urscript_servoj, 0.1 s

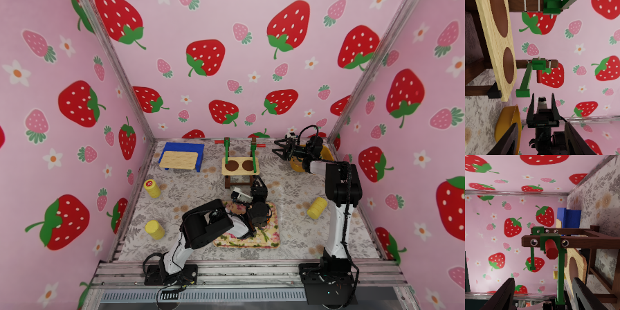R joints -1 132 84 49 -75 90, 525 -157 183, 28 96 1, 2 0 -100, 62. L joints -64 122 56 72 -63 -85, 333 -48 168, 100 -3 5, -5 0 100, 51. Camera -116 63 893, 64 0 -77, -1 -100 0
servoj([-0.0197, 2.2993, 1.4635, 0.8486, -1.3177, 1.5718]) # right
rq_move(88) # right
servoj([-1.1241, 2.1212, 0.9754, 1.2494, -1.0937, -1.4750]) # left
rq_move(119) # left

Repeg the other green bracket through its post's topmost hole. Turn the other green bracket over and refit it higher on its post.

servoj([0.0056, 2.3396, 1.4913, 0.8436, -1.3099, 1.5712]) # right
rq_move(89) # right
servoj([-1.0898, 2.2009, 1.0267, 1.2435, -1.0773, -1.4972]) # left
rq_move(120) # left
